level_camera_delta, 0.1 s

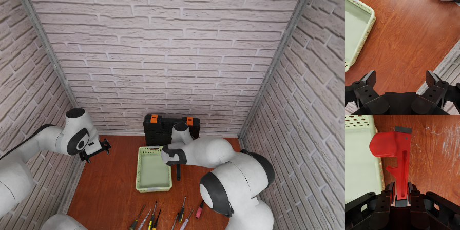R 49 1021 583, -1 100 1, 100 1 0, 21. L -370 843 497, 0 100 0, -83 0 -56, 85. Camera 1157, 1 73 69, 100 -1 0

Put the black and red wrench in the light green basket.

R448501515499497499479 L500500500500500500500
